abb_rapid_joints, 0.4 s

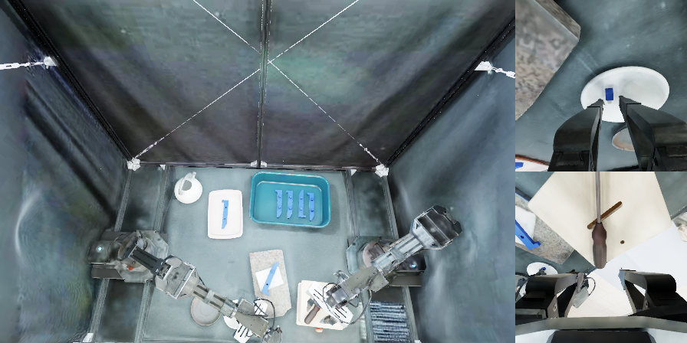R joints 33 -18 33 6 54 163, -204 -196 174, -27 24 -93, -67 -75 0, 46. L joints -26 45 -27 1 90 6, -202 49 29, 17 27 -95, -84 54 1, 14. Camera -219 19 1258, 45 -1 -89, 2 -100 2
T_ROB_R: MoveAbsJ [32.9,-18.2,33.2,6.1,53.5,163.2], vmax, fine, tool0;
T_ROB_R: g_MoveTo 45.6;
T_ROB_L: MoveAbsJ [-26.0,45.0,-27.1,1.4,90.2,5.6], vmax, fine, tool0;
T_ROB_L: g_MoveTo 13.9;

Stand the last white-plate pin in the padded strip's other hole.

T_ROB_L: MoveAbsJ [-26.1,46.0,-26.3,1.7,89.9,5.4], vmax, fine, tool0;
T_ROB_L: g_MoveTo 13.1;
